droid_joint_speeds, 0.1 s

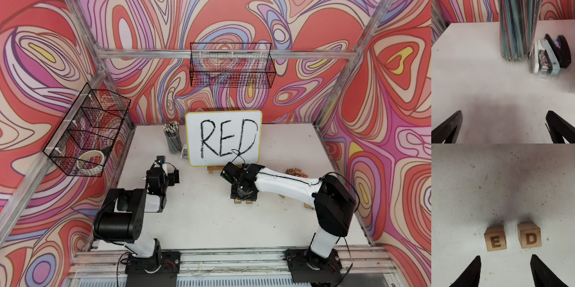R joints 53 103 73 -54 11 59, 240 -50 76, 24 -3 -97, -14 -99 0, 57. L joints -3 91 21 43 -5 1, 380 306 64, 89 7 -46, 5 -100 -5, 94. Camera -133 72 882, 64 -1 -77, -2 -100 0

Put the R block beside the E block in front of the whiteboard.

[-0.27, -0.32, -0.28, -0.09, -0.05, 0.27, 0.38, 0.00, 0.00, 0.00, 0.00, 0.00, 0.00, 0.00]
